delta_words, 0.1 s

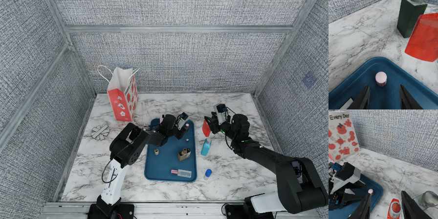R 225 706 526, -50 26 83, 86 -1 52, 44. L 112 855 558, 68 49 54, 63 0 -78, 45. Camera 896, -1 78 63, 100 1 0

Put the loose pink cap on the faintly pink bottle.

R right 0 open 1 L right 2 down 3 away 3 tipaway 0 close 1
